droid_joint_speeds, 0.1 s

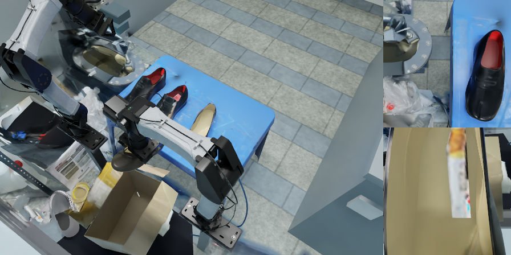R joints 87 87 81 -76 -1 90, 12 -20 179, 0 13 -99, -5 -99 -13, 64. L joints 13 76 99 -84 7 10, 274 353 318, 49 -1 -87, 1 -100 2, 92. Camera -226 -368 943, 45 29 -84, 57 -82 2

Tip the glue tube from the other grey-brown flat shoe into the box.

[0.20, 0.09, 0.05, 0.10, -0.13, 0.22, 0.75, 0.00, 0.00, 0.00, 0.00, 0.00, 0.00, 0.00]
